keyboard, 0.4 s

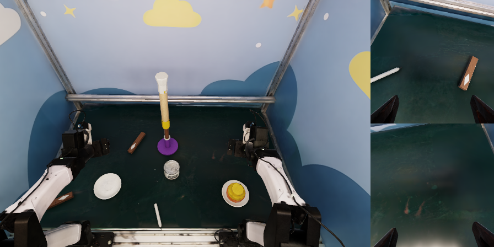R 264 731 475, -3 76 65, 99 10 -6, 98. L -376 729 479, -3 64 77, 99 -11 13, 99. Camera 885, 2 77 64, 100 -2 0

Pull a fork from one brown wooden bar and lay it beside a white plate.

R> d11 r57 s39 k12 q3 l3 L> a7 r50 s34 k13 e4 j1
